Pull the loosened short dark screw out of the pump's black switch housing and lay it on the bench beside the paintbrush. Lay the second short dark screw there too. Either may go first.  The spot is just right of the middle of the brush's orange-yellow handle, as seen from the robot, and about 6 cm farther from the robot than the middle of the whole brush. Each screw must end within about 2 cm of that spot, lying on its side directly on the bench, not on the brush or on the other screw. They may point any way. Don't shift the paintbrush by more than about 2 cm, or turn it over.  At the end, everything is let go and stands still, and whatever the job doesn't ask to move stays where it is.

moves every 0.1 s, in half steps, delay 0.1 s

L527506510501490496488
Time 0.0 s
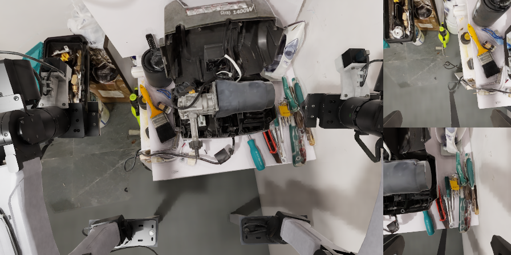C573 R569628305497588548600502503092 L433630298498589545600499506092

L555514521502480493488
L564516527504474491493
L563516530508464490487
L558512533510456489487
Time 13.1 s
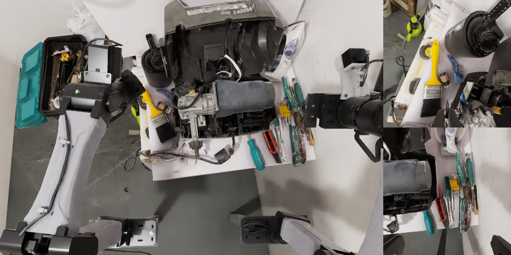C573 R569629305497588548600502503092 L457656326510587548576462552006

L540584537499516480500
L537598542499514480500
L534588531497514480500
L538592528497514480500
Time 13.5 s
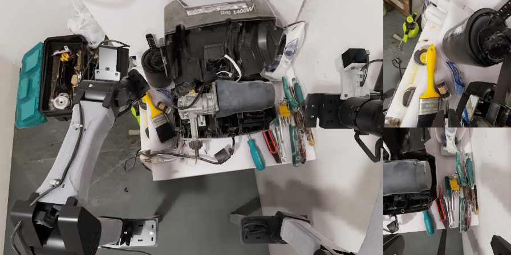C573 R569629305497588548600502503092 L458666332512587548577462551006

L540588527499514480500
L544592528497514480500
L544586518495514481500
L546576509495514481500
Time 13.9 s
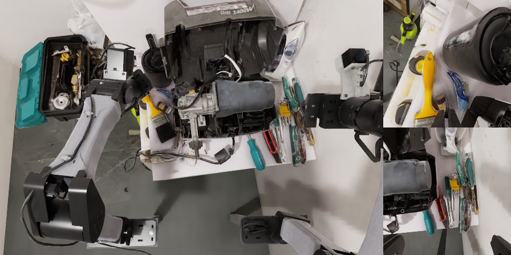C573 R569629305497588548600502503092 L459676338512587548577461550006

L547566505497512480500
L548564501495512481500
L546566495493512481500
L545562491491512482500
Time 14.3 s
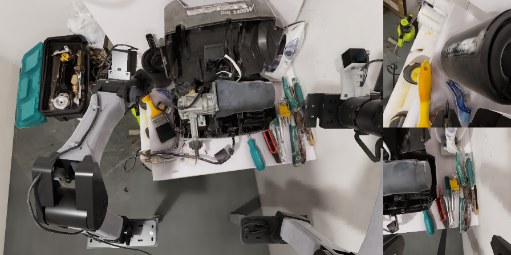C573 R569629305497588548600502503092 L459681342512586550577460550006

L546560487491512482500
L544556487491510482500
L544556485491510482500
L543558483491510482500
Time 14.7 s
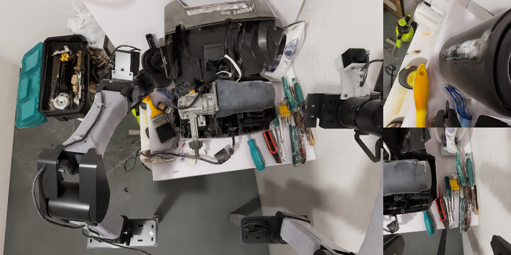C573 R569629305497588548600502503092 L460684344513586550578460549006

L543556481491510482500
L540552478489510482500
L539546476489510482500
L539544474489510482500
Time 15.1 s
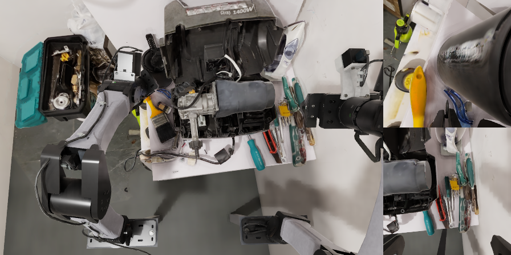C573 R569629305497588548600502503092 L461686345513585551578460548006

L539542474489510482500
L539542474489510482500
L535538477489510482500
L531522484492508483500
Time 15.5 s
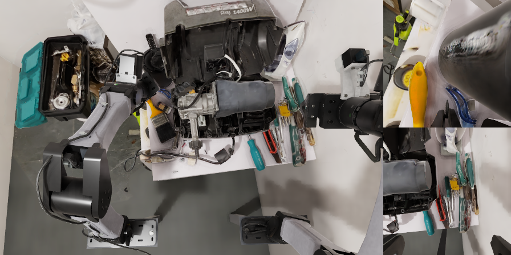C573 R569629305497588548600502503092 L462690343515586548578459548006

L523506492497506486500
L516496498500504492500
L510496498501504496500
L505498497
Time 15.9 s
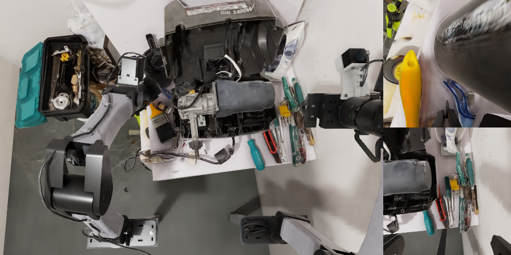C573 R569629305497588548600502503092 L465692342521586546576456548006

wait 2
L498496500
L498496500
L498496500
L498496500
L498496500
L498496500
L498496500
L498496500
L498496500
L498496500
L498496500
L498496500
L498508499
L499518494498500500500
L500522494
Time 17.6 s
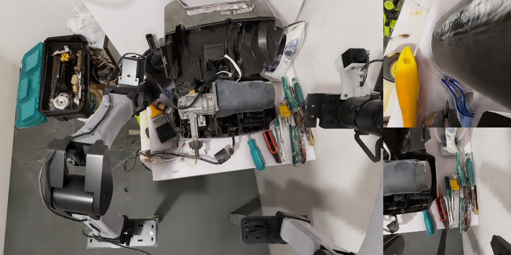C573 R569629305497588548600502503092 L466692341522586546576456547006

L501524496
L500524500498500500500
L500528500496500501500
L500526500
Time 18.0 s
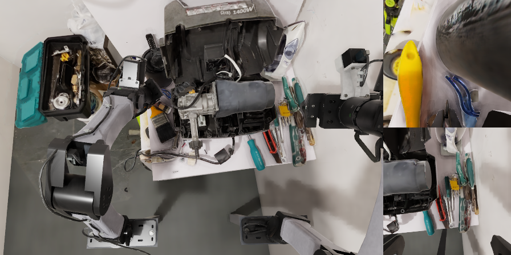C573 R569629305497588548600502503092 L466694340522587545576456547006

L500532500494498501500
L500538498492498500500
L500538498492498500500
L498534499494498500500
L498528500
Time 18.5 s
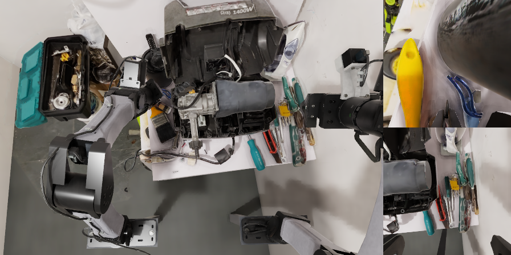C573 R569629305497588548600502503092 L466695340522587543577457548006

L498526500
L498526499
L498526499
L497524497
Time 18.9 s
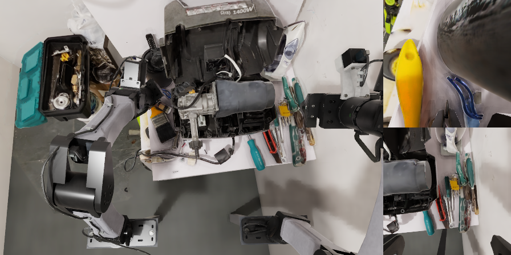C573 R569629305497588548600502503092 L466696340522587544577457548006

L498518499
L498508500
L499500502
hold
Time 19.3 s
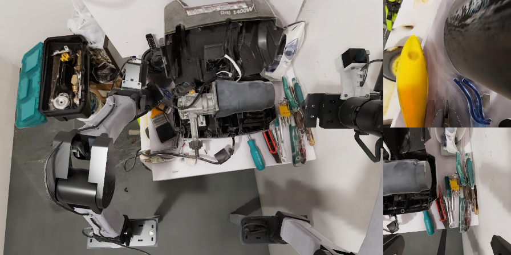C573 R569629305497588548600502503092 L466699340522588542576458549006

L498498500500500500514
L498498500500500500508
hold
hold
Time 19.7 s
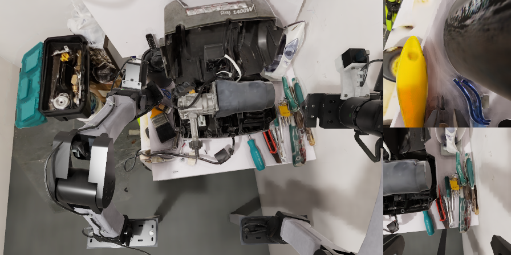C573 R569629305497588548600502503092 L466699340522588542576458549015

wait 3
L500488502502500501500
L501478504506500500500
L502462508510500500500
L500446510514500499500
L501426512518500498500
L499408515524500496500
